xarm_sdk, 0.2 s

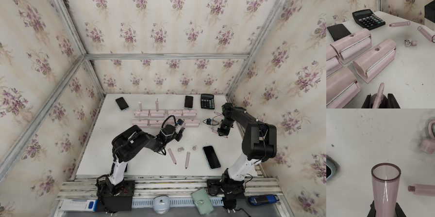R 304 -351 70, -1 -4 -100, 86 -51 2, 19. L 339 -92 88, 63 -71 -33, -75 -66 0, 20. Camera -133 56 875, 63 -2 -77, -2 -100 1
right.set_servo_cartesian([303.8, -350.8, 69.6, 179.1, 2.2, 59.1])
right.set_gripper_position(176)
left.set_servo_cartesian([339.1, -91.7, 87.7, 179.3, -70.9, -47.7])
left.set_gripper_position(179)

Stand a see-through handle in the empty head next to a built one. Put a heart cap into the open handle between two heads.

right.set_servo_cartesian([319.0, -317.5, 104.2, 181.5, -7.5, 57.0])
right.set_gripper_position(122)
left.set_servo_cartesian([318.2, -54.3, 92.2, 178.2, -63.3, -44.7])
left.set_gripper_position(131)
